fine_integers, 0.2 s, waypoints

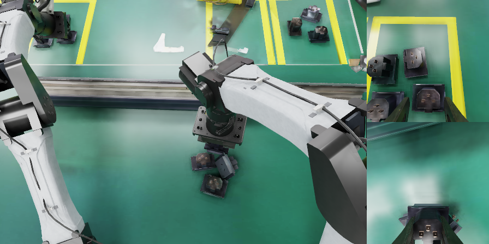R 267 -27 50, -1 1 -100, -22 -98 0, 32. L 615 422 53, 63 2 -77, 1 -100 -2, 45. Camera -5 1 699, 44 7 -89, 4 -100 -6
26740,-2697,4969,-31174,3478,227,3154,61462,42207,5327,-29405,-33,-10495,4535

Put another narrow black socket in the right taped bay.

27651,-2137,10648,-30727,3285,-658,0,61653,41957,10474,-28815,68,-11492,4614
